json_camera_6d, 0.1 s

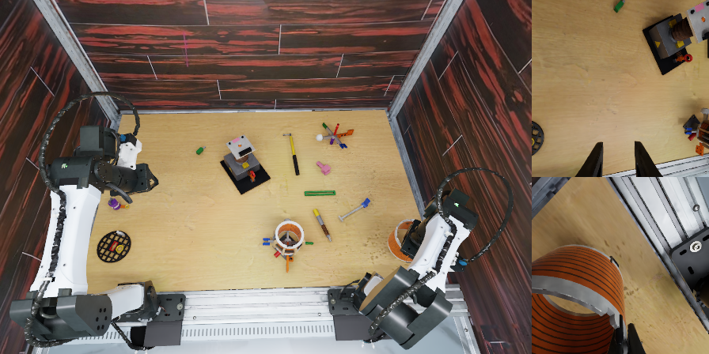R 395 207 820, 3 53 85, -57 70 -42, 5. L -304 15 773, 23 10 97, 96 -18 -21, 29. Camera 936, 1 -50 -86
{"right": {"position": [0.395, 0.207, 0.820], "rotation": [0.819, 0.472, -0.328, -0.574, 0.704, -0.419], "gripper": 0.005}, "left": {"position": [-0.304, 0.015, 0.773], "rotation": [-0.150, -0.979, 0.136, 0.962, -0.177, -0.210], "gripper": 0.029}}

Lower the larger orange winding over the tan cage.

{"right": {"position": [0.392, 0.183, 0.804], "rotation": [0.879, 0.397, -0.263, -0.471, 0.805, -0.361], "gripper": 0.000}, "left": {"position": [-0.263, -0.003, 0.777], "rotation": [-0.192, -0.962, 0.192, 0.893, -0.253, -0.372], "gripper": 0.030}}
